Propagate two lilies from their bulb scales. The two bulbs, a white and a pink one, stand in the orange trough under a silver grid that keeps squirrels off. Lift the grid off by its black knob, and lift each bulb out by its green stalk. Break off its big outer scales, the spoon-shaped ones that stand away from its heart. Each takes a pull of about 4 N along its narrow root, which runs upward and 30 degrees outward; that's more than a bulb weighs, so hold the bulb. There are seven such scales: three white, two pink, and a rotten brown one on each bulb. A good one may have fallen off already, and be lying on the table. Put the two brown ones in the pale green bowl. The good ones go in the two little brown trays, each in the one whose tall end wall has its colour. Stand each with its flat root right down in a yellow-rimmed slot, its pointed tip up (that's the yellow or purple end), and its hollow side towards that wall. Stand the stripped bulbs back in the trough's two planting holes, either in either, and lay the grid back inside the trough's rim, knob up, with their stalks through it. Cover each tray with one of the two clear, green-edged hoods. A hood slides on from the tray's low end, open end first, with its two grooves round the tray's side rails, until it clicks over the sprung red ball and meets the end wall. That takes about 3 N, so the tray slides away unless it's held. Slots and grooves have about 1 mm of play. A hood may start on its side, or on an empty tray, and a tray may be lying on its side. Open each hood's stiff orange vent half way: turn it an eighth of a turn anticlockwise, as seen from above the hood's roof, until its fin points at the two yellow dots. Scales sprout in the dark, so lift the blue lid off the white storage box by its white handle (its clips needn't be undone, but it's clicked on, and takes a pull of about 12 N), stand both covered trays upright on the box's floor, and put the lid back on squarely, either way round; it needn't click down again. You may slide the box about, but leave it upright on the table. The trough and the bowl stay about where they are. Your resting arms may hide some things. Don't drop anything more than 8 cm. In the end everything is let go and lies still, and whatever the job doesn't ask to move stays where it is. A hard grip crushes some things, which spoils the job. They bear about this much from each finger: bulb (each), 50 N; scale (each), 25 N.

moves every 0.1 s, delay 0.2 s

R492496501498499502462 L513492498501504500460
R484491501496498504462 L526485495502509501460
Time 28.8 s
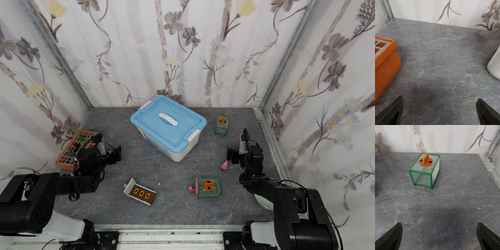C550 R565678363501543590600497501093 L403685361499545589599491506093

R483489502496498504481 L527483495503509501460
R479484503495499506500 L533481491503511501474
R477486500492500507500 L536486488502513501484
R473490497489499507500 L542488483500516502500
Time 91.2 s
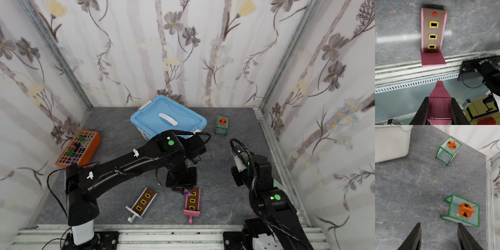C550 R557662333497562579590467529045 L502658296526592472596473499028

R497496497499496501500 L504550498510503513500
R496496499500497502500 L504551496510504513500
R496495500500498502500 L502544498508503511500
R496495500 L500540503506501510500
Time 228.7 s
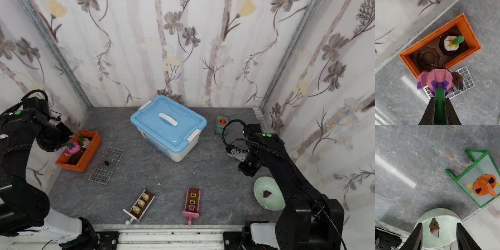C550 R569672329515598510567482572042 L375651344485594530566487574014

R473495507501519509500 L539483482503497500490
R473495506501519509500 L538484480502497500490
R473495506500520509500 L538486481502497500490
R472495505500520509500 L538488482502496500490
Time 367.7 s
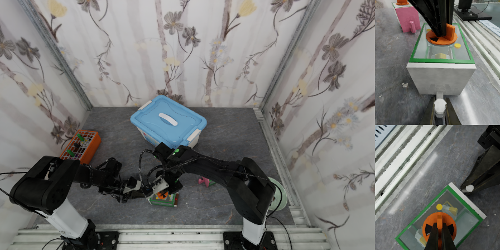C550 R475682305458586471439497579006 L458696310591538486485500401014

R499499498
R498499498
R498499499
R498499499
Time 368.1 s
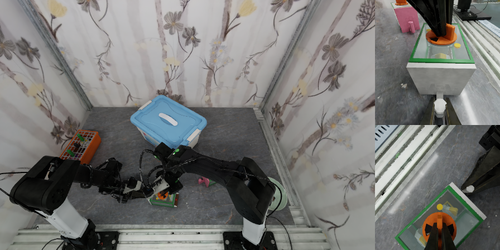C550 R475682305458586470438498579006 L458696309591538486485500401014

R498499499
R498500499
R498500499
R498499499
R498500499
R498500499499501501518 L500499500500500499515
R498499499499501501518 L500499500500500499515
R501501500500501499514 L500499500500500499513
R516508498499503490500 L497503504502498502500
R521511498499503487500 L496504505502498502500
R521511498499503487500 L496504505502498502500
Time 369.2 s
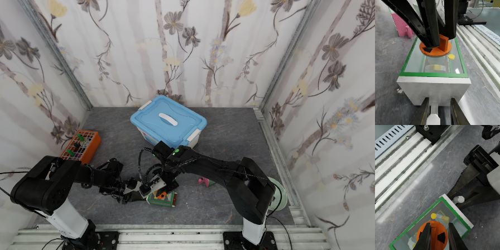C550 R469679305449580468437490577022 L460695308592535483483499401028

R523490500501503489500 L490489506505498502500
R525468502502503492500 L484473508507499502500
R522459506502504494500 L481466506505500502500
R521458507501505494500 L481467502502501503500
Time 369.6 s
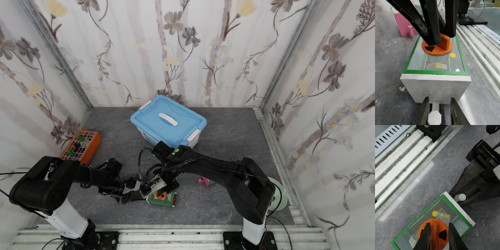C550 R470679305451581469437491577022 L458694309592535486485500401028

R517470519499510492500 L487485490495502504500
R513484527497516490500 L493498484492503504500
R512496524496515489500 L497504486493503504500
R510501526495518489523 L498504492496503503500
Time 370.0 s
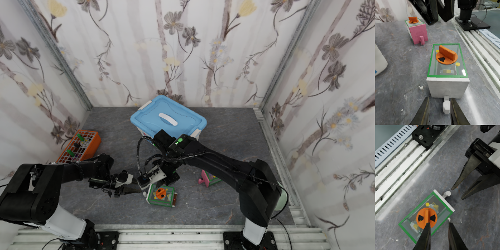C550 R470664311447581475441486580022 L453684313593535490487505401028

R510500527494519490523 L498505495497502503500
R508495529495520492512 L498505496498502504500
R509490533496521493500 L498504498498502504500
R509489534496522494500 L498504498498501504500
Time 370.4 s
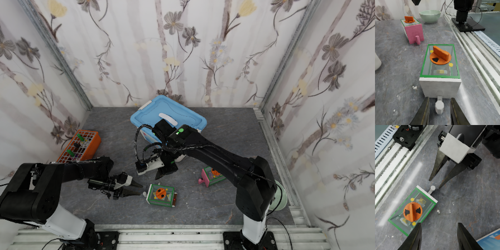C550 R468659320444581482453487587045 L453684311593535487486502401028

R509493531496521493500 L498503499499501503500
R511493533495522494500 L499503498
R512493535495523495500 L499502499
R513496531495521495500
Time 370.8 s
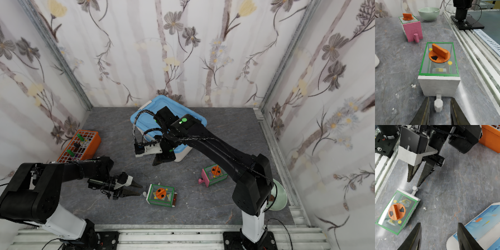C550 R466652331440579493470485594045 L453685310592537486485501401028

R514497534495522496500
R514498537495524497500
R513502531495521496500
R513503536495522498500
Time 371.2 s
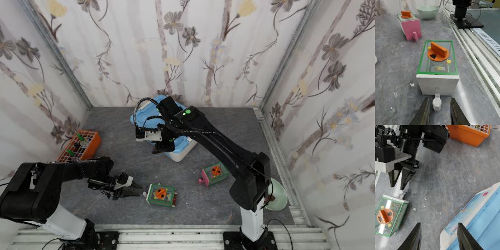C550 R467646341437577503488486598045 L452685310591538486484500401028

R512503540496524500500
R511505535497520499500
R513507540497522501500
R513507543498523502500
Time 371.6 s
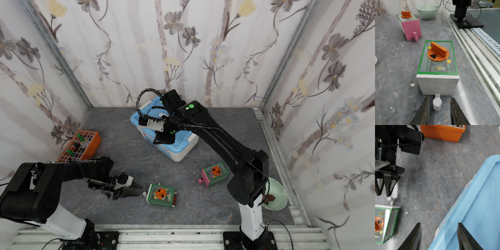C550 R468643351436576513506488599045 L452685310591538486484500401028

R511508537498520502500
R513508541498522503500
R514509544498523504500
R513510537498520502500
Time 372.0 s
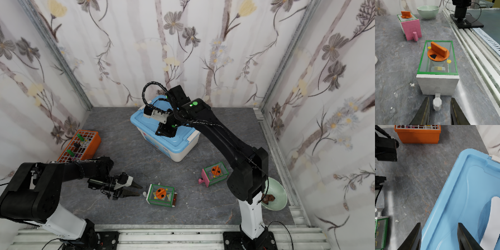C550 R470642361435573523524490597045 L452685310591538486484500401028

R516511538497520503500
R516511536497520503500
R515510535498519503500
R514511528498516502500
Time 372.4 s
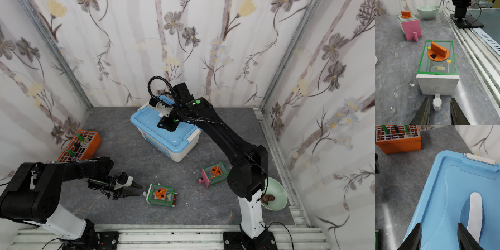C550 R472642371435568533539492592045 L452685310591538486484500401028

R513512524498514501500
R513513521497513501500
R513515521497512500500
R514518520496512499500
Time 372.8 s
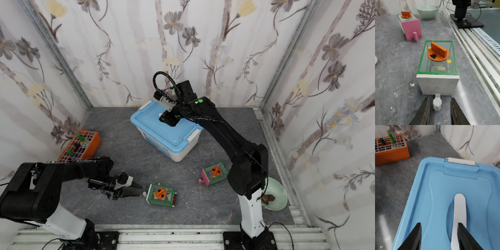C550 R474640378435564541550494587045 L452685310591538486484500401028

R513519518496511499500
R513518517496510499500
R513515517497510499500
R513516517497510499500
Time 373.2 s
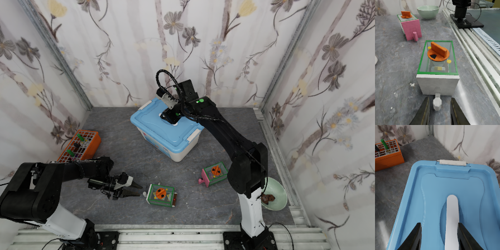C550 R475640382436562545555497583045 L452685310591538486484500401028

R512517514497509498500
R511516512497508497500
R510516509497507497500
R510517508497506497500
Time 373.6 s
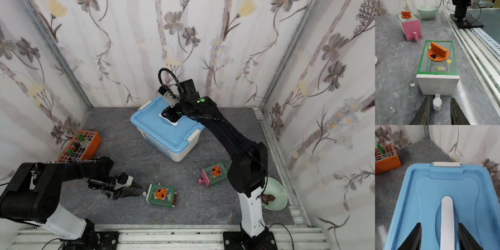C550 R476640384436561547558498581045 L452685310591538486484500401028

R510516508498506497500
R510516508498506496500
R509515506497505497500
R506510504498503498500
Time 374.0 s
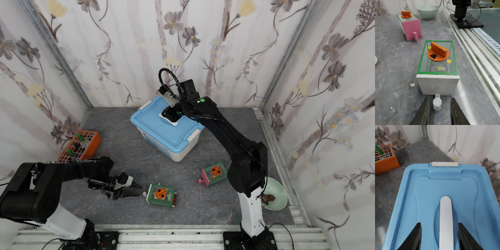C550 R477641385438562548561498579045 L452685310591538486484500401028

R503507501
R501504499
R500502499
hold
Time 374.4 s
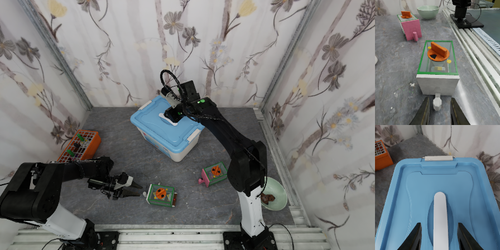C550 R478643387441563550563498578045 L452685310591538486484500401028

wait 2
R497510502
R495518504
R493521505500499499500
R492519506
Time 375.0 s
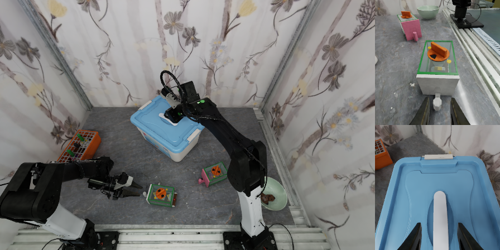C550 R478645387441564549563499578045 L452685310591538486484500401028

R493513507
R494508507503499501500
R494505506503499501500
R495505505503499501500
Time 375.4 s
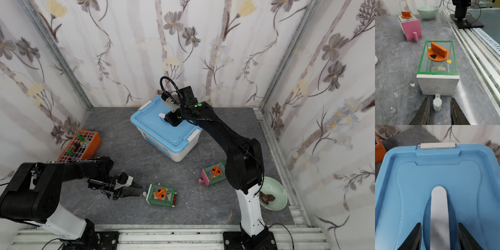C550 R478653388442566548563500578045 L453685310592538486484500401028

R495505504
R496504503
R495503504
R495504504
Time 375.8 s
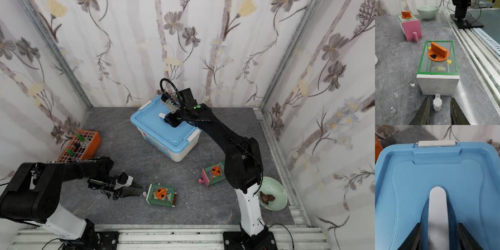C550 R477655389442565548563499578045 L453685310592538486484500401028

R496503503502499500490
R496502502502499500490
R497501501501499500494
R497502500
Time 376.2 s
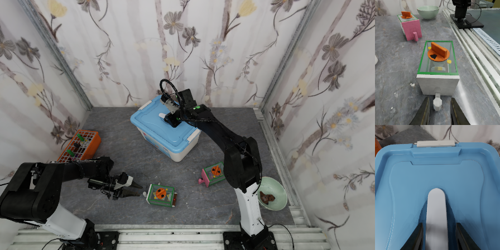C550 R476656390441565549563499577036 L453685310592538486484500401028

R497502500
R497502500
R498502499501499499493
R498502499500499499493
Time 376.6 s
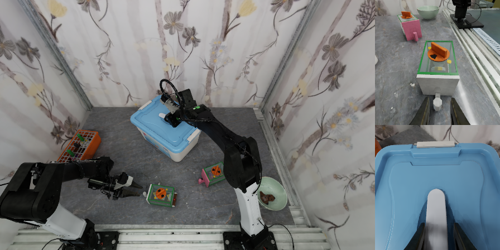C550 R476656390441564549563499578036 L453685310592538486484500401028

R499502499
hold
hold
hold
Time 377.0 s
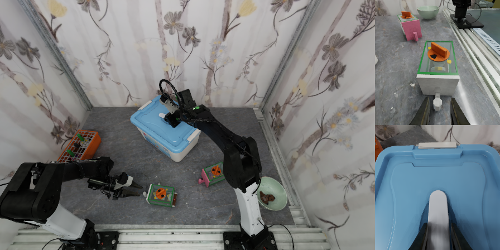C550 R476656390441564549563499578029 L453685310592538486484500401028

R501501500500500499470
R500501499500500499471
R502501500500500499474
R502501500500500499474
R501501500500500499474
